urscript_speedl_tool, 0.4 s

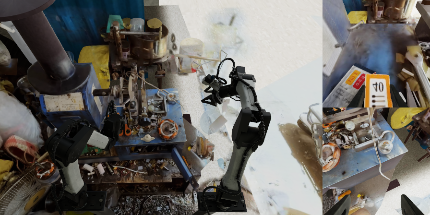R 237 770 610, -71 65 26, 35 1 94, 67. L -237 902 561, -12 46 88, 99 1 13, 31. Camera 933, 1 82 57, 100 -2 0

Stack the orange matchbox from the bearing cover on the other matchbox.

speedl(in_tool([0.000, 0.000, 0.000, 0.00, 0.00, 0.00]), a=5) # right
rq_move(72) # right
speedl(in_tool([0.001, 0.000, 0.001, 0.00, 0.01, 0.00]), a=5) # left
rq_move(91) # left
